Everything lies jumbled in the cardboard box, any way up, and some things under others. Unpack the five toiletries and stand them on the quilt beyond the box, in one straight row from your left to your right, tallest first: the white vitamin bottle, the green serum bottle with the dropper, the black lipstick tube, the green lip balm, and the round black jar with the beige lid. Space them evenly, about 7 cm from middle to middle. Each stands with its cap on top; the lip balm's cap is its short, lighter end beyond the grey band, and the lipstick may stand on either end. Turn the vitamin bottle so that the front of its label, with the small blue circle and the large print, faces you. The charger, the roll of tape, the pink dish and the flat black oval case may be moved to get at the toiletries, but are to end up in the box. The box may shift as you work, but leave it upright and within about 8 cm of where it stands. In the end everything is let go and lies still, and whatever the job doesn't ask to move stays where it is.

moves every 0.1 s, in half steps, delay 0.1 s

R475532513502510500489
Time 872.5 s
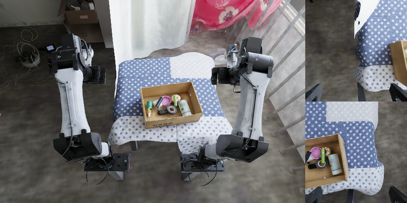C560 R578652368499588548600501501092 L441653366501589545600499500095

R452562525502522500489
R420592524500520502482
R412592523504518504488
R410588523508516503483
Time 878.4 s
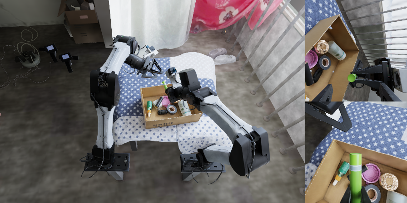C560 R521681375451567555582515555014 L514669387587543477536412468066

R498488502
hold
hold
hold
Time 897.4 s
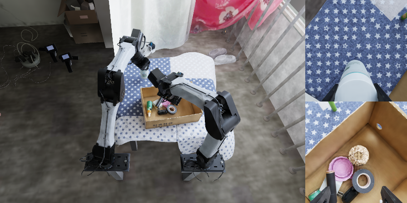C560 R531699377526587542585500447072 L492700426529592526570498429048

R504498498 L492516501
L494506501
hold
hold
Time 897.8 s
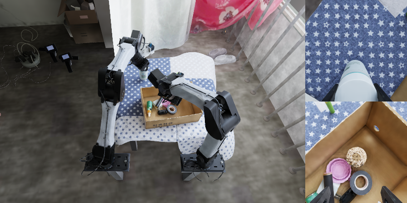C560 R532699376527587542585499447072 L491701426528593525571498429048

hold
hold
hold
hold
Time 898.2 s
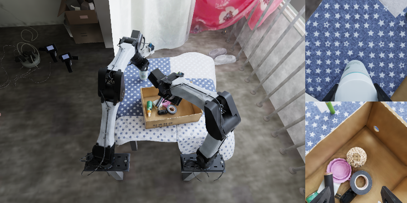C560 R532699376527586542585500447072 L491701426527593525571498429048

hold
R499528532507492505500 L500510500
R498556564513484511500 L498522500498500502490
R511580571511486509500 L496528502
R511584569509488509500 L498528502
R506580556505492506500 L498522500
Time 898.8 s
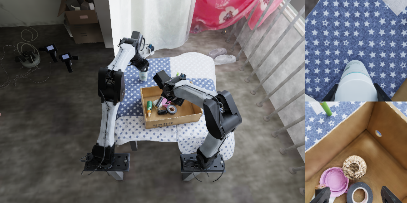C560 R537710383525585545586502449072 L491704426527593524571498429048

R504578542500494504500 L498514500498500500490
R501564530498496502500 L498508502
R502554522496496502500 L500504504
R499540512496498502500 L500502502
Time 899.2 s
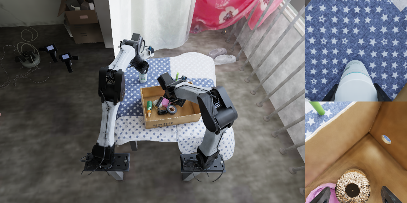C560 R540718386526586545586501449072 L491706426526594523571497429048

R500530502494498501500
R496524498494498501500 L500500502502500500540
R494522501494498501500 L500500502502500500540
R494522501494498501500 L500500500502500500536
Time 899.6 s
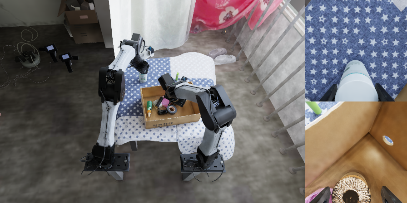C560 R540718386526586544586501448072 L491706426526593524571498429086

R494522501494498501500
R494520501494498501500
R494520501494498501500 L500494500
R494516501496498502460 L494468484494502501500
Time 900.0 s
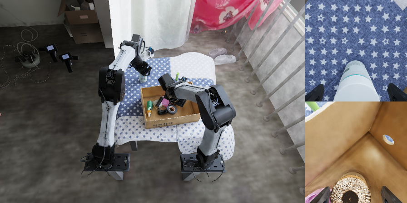C560 R540721386527587542586499449063 L491708426526594523571497429089

R494506503498498502460 L491448469488502503500
R496500504500498502460 L486418459484502504500
R496498504500498502460 L485408451482502504500
R496498504500500502460 L491438475492502501500
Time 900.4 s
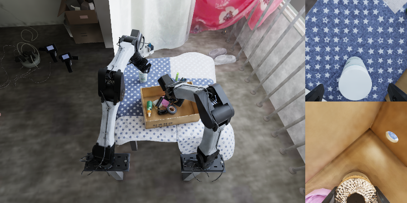C560 R540721386526587542586499449049 L490694425526594524571498430089

R496498504500500502460 L498480500500500500500
R505470489494500499490 L500516502
R514440475487500493490 L502520502
R519402466484490498490 L502520502
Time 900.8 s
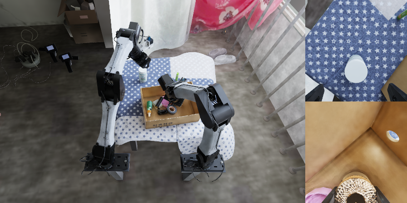C560 R540719384526589538587496450049 L489689425527593525571499430089

R521370464484482504490 L500520502
R524348461485462516490 L502520502
R524342459484446524490 L502520502
R523352468485426528490 L502516502
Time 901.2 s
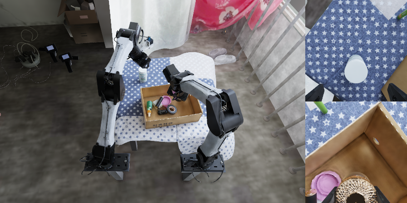C560 R543700382515592537592501460049 L489690425526593524571498430089

R518358480485410530490 L502508502
R512386523492398523490 L500498500
R506412558502388518490 L500492500
R502470596507386505490 L500492500
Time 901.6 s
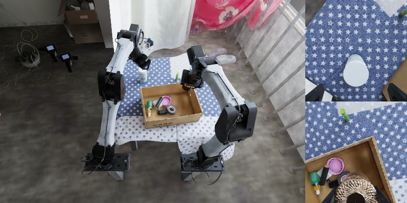C560 R550678388489592536599513497049 L489692425526594523571497430089

R498518619510386497490 L500492500
R496556623513388493490 L502492500
R496568621520392494490 L500492500
R499576611530394497490 L500492500
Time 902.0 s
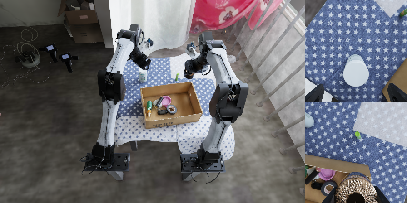C560 R553689411473593526586511550049 L489692425526594523571497430089

R501578606536394502490 L500492500
R507582594543400506490 L500492500
R511584585545404508490 L500492500
R513586551529438509490 L500492500
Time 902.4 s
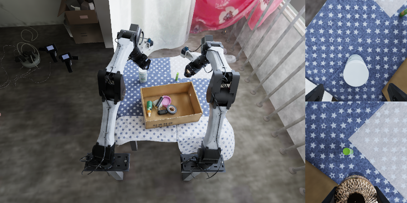C560 R558708425461589523556503583049 L489692425526594523571497430089

R511584529513468509490 L500492500
R499546512507486507490 L500494500
R488518505505494508490 L500494500
R484500500505496508490 L500494500
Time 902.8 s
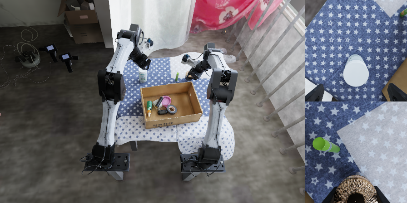C560 R561717428459589522549501587049 L489692425526594523571497430089

R484496498503496508490 L500494500
R483494496501496508490 L500494500
R483490496501496508490 L500494500
R485492495501498506490 L500494500
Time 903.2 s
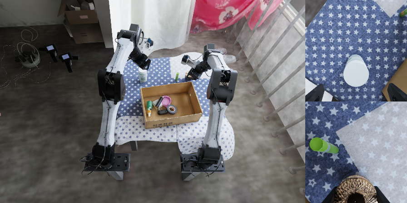C560 R560717428458588523549500587049 L489692425526594523571497430089

R492494497 L500494500
R496494496 L500494500
R498490500 L500494500
R500490500 L500496500
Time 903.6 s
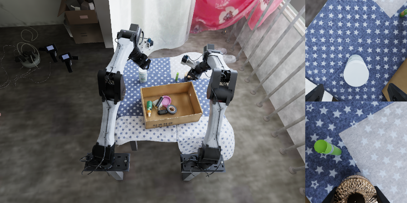C560 R559717427456587522548502588049 L489692425526594523571498430089

R500492500
R502492500
R502492500
R502490502 L500502496
R500490502 L500502496
R500490502 L500502498
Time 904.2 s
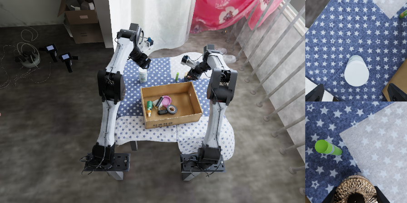C560 R559717427456587522548502588049 L489691425526593524571498430089

R500492502 L500504498
R502496502 L500506498
R502498500 L500506498
L500506498
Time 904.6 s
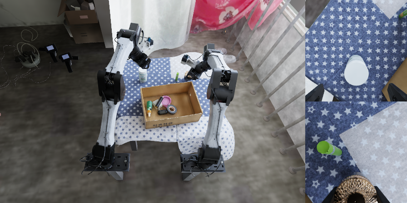C560 R559716427456587523548501588049 L489691425526593524571498430089

L500506498
R500512504502500498490 L500502500
R501524510506500495490 L500500502500500500500
R501530506504500496490
R498532500502500498490 L500502502
R500522500500500498490
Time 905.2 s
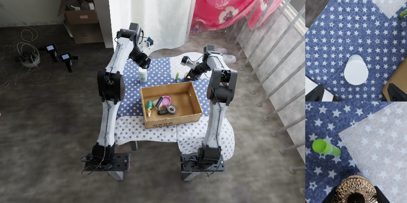C560 R559720427456587523548501588049 L489691425526593524571498430089

R498518498
R498512502
R498516502
R498514502 L518496480509476505488
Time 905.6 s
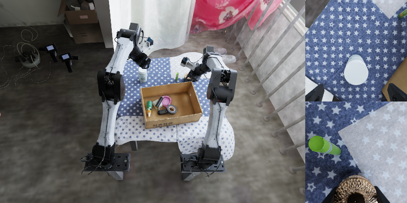C560 R559720427456587523548501588049 L489691425526593524571498430089

R500514500 L536490456515454511488
R498514498498500498525 L549492409513450513484
R498514498498500498525 L574478392519458512491
R500512500498500498522 L569490383519464508487
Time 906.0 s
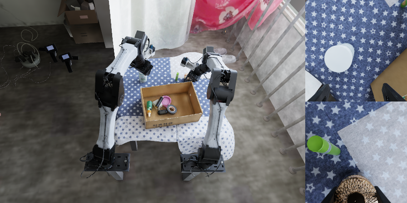C560 R559721427456587524548500588072 L497692405515595527581504441067

R498512500 L552512380515462509492
R502482482490500499500 L542524377515460509488
R504452463482502500500 L542526377517460508492
R507422467476516498500 L547524367515472509487
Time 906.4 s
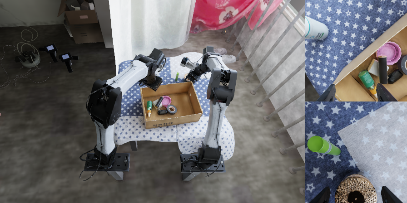C560 R559720426456587521548503588073 L505696383507595530585510449054

R510400475472530499500 L552524356513486507491
R517394490483538496500 L531516408511488505495
R520402496491538493500 L508508461510486503500
R531414465499524492500 L491502507510482503500
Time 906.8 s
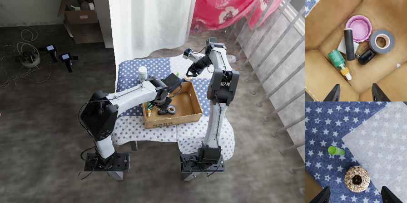C560 R561701426460588524561506579073 L514698363505594533585513449045

R541416444507512491500 L483504516508484503500
R535444448507504493500 L485504512506488503500
R529470473505504493500 L487506509504492504500
R522500496501502494500 L490504505504494504500
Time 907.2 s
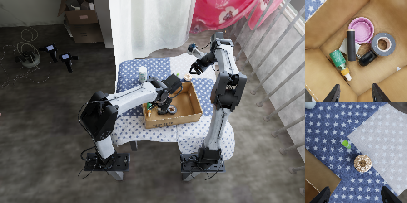C560 R563689419462588530564501577073 L513698365504594535587514453045

R514524501496500496500 L494502503
R512526499496500496500
R512526499496500496500
R512524499496500496500
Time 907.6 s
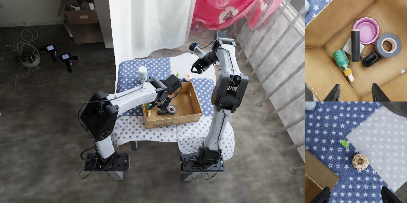C560 R563690419463588529564501577073 L512698365502593536588516455045

R510516501
R506514503
R502512504
R500510502
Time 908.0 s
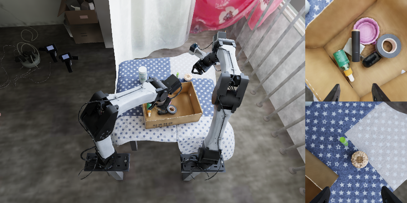C560 R565692419464589529564501577073 L512698365502593536588516455045

hold
hold
R500496500
R498496500
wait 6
R500498500 L515536527500500496500
R500502502 L527570554501502494500
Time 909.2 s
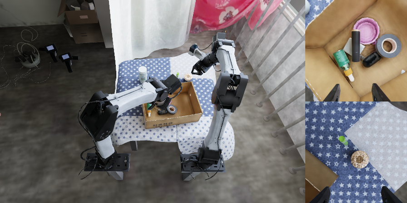C560 R565693419464589528564501577073 L512698366502593537588516455045

R500502500 L526596560
L516610555498500500500
L506592536496500500500
L505568526498502500500
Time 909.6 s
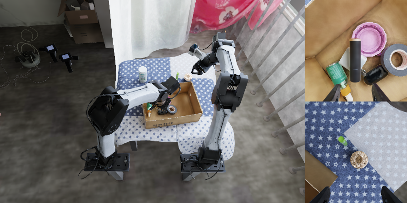C560 R565692419464589529564501577073 L513713372501593536588516456045

L499544512496500502500
R500502496 L496532500494500505500
L496524498492500505500
L496522498494500505500
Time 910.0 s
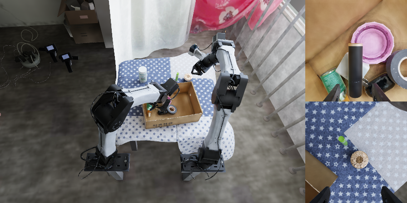C560 R565693419464589528564501577073 L513716374501593536588515456045

L496522498494500505500
L496522498494500505500
L496522498494500505500
L496522498494500505500
R481492472470532519500 L496518498494500503460
R462486441441562536500 L498510500496500502460
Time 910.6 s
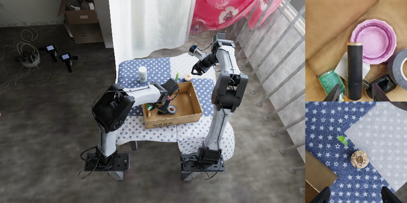C560 R564693417463589526568507573073 L512718373500594534588516456022

R449478429426580546500 L500502500498500500476
R441478428420582546500 L500500500498500500482
R436482426418580544500 L500500500498500500482
R430484425418578542500 L500500500500500500482
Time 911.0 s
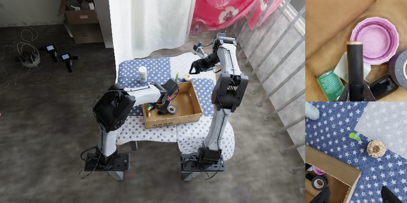C560 R558688408453587513585540535073 L512718373500594534588516456019

R426488421413576539500 L489470487494502505490
R424486419411576535500 L478440476489504511490
R421482415411576531500 L490404483503522506490
R421476413408574529500 L508372497518540496490
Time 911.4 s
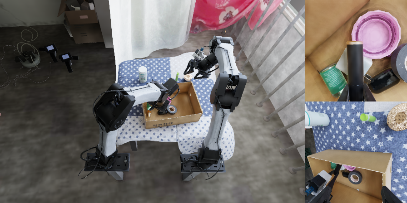C560 R550688399443582500582557491073 L511715371496596529586518453019

R417466414410574525500 L529356511543568488490
R415454418412574523500 L551350523563590484490
R415456416419566518500 L539380508563588484490
R415460418425556516500 L519414492555576488490
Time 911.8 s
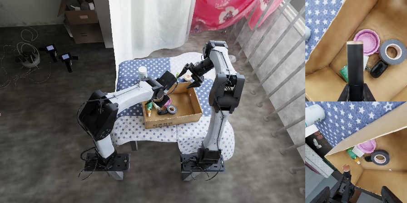C560 R537685385432572487563548439073 L513695372518586548564527428019

R440468444449538509500 L513444493537550490490
R463474474471524507500 L520458502525532491490
R483482492484514504500 L525464512519516490490
R491486493490508503500 L519470510515508490490
